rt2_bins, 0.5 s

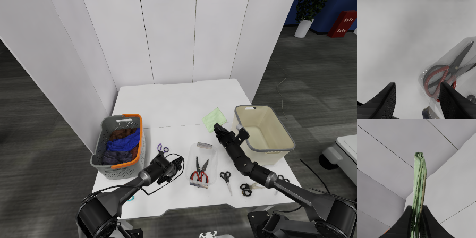R 376 -132 367, 97 22 -9, 6 -60 -80, 7. L 264 90 169, 30 -17 -94, 58 -75 32, 47. Camera -94 70 936, 69 -3 -73, -7 -100 -3

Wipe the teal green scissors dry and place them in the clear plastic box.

0 128 128 128 128 128 128 255 117 169 114 134 143 158 132
